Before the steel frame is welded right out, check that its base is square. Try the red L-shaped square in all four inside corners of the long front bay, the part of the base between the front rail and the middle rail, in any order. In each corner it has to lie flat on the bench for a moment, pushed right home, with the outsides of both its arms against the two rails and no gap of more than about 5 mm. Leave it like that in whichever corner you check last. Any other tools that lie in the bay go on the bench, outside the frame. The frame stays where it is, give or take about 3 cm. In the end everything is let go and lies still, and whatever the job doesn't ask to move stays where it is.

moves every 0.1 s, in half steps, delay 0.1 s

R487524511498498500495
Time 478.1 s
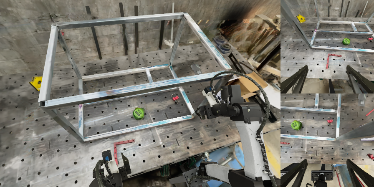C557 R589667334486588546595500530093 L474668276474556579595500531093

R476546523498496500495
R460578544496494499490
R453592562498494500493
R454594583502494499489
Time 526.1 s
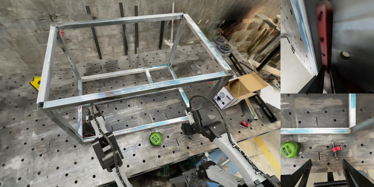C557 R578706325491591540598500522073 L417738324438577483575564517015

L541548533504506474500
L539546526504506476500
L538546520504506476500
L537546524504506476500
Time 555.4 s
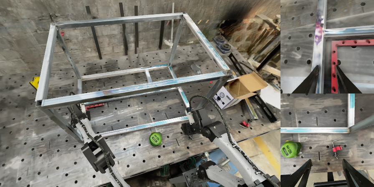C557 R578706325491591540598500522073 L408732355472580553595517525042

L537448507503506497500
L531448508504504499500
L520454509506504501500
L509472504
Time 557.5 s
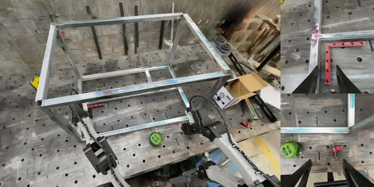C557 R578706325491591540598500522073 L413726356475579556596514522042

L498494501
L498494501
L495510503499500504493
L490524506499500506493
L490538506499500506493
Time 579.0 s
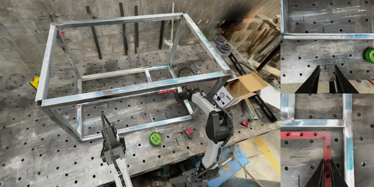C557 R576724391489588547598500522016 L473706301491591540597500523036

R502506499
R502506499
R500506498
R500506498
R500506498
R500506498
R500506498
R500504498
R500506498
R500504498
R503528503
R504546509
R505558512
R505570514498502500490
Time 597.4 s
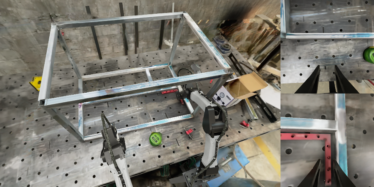C557 R585732400501587550597487522031 L473706301491591540597500523036

R505528497
R505530495
R506524493
R504518493
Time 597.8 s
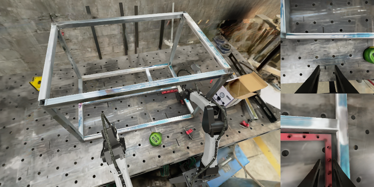C557 R585735401501587550597487522031 L473706301491591540597500523036

R504514493
R505512495
R506512493
R506512493
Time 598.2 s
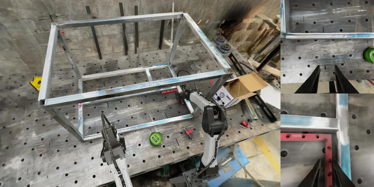C557 R585736401501586550597487522031 L473706301491591540597500523036

R504510493
R503506497
hold
hold
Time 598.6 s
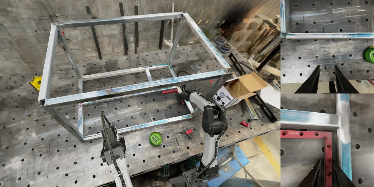C557 R585737400502587550596485522031 L473706301491591540597500523036

hold
hold
R500502498500500500469
R500502498500500500469
R500500498500500500484
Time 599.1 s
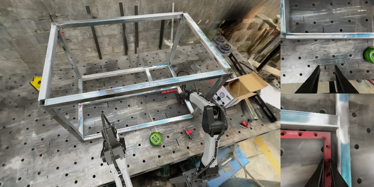C557 R585737400502587550596485522017 L473706301491591540597500523036

R499502498500500502484
R499500498500500502484
R499484496
R500466494
R499436487
R500408484
R497398472501516502490
R493390471507532504490
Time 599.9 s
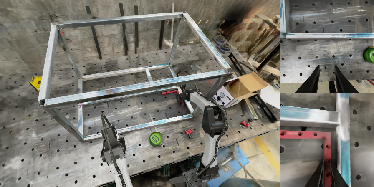C557 R586736397503589546596485522017 L473706301491591540597500523036

R487396470517558506490
R475406467523576508490
R471420458525588508490
R478432455525598508490
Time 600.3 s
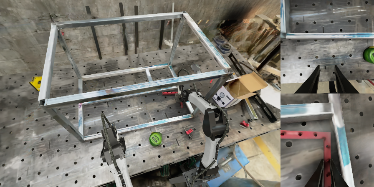C557 R582731389515590542599485495017 L473706301491591540597500523036

R489436454525604508490
R497434454527608507490
R499432456528610505490
R496432460528610503490
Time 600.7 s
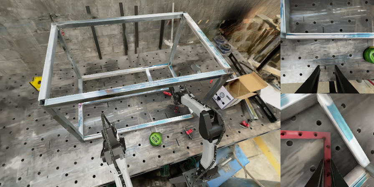C557 R577730379531589532587487452017 L473706301491591540597500523036

R492444457526610502490
R495462445520608501490
R501470438515600498490
R504468441512592495490
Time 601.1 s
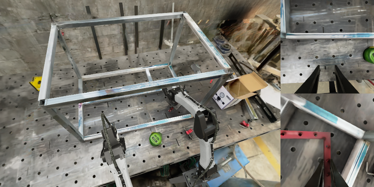C557 R573728374539589523559495420017 L473706301491591540597500523036

R509462455512574493490
R511458464512558493490
R515460473508538492490
R513462481506522491490
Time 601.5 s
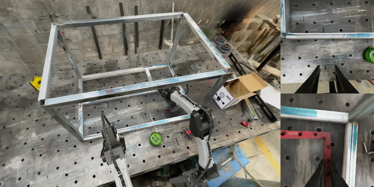C557 R572728368545589511529498404016 L473706301491591540597500523036

R511466488504512491490
R510468492502506492490
R510468492502504492490
R510468494502502492490
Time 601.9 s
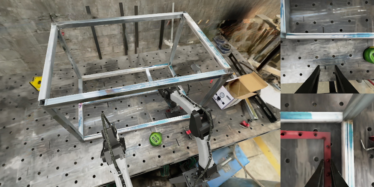C557 R572727367545589510523499403016 L473706301491591540597500523036

R508470494502502492490
R509474496500500492490
R509480498502500492490
R511488499501500494490
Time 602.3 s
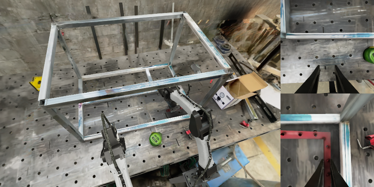C557 R572725366547588509521499402016 L473706301491591540597500523036

R508494500
R504496499
hold
hold
